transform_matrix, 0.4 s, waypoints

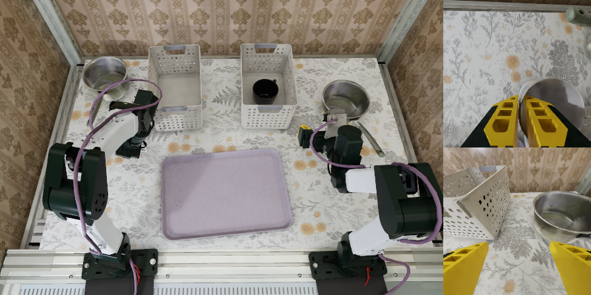R 386 -270 87, 91 13 -40, 11 -99 -6, 94. L 316 323 84, 15 47 -87, 99 -7 13, 8. Camera -161 28 956, 48 0 -88, 0 -100 0
right matrix: 0.403 0.112 0.908 0.386 -0.006 -0.992 0.125 -0.270 0.915 -0.056 -0.400 0.087; gripper: 0.094
left matrix: 0.000 0.989 0.151 0.316 0.880 -0.072 0.470 0.323 0.476 0.133 -0.870 0.084; gripper: 0.008

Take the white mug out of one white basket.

right matrix: 0.403 0.112 0.908 0.386 -0.006 -0.992 0.125 -0.270 0.915 -0.056 -0.399 0.087
left matrix: -0.033 0.991 0.130 0.311 0.851 -0.041 0.523 0.335 0.524 0.128 -0.842 0.076; gripper: 0.000
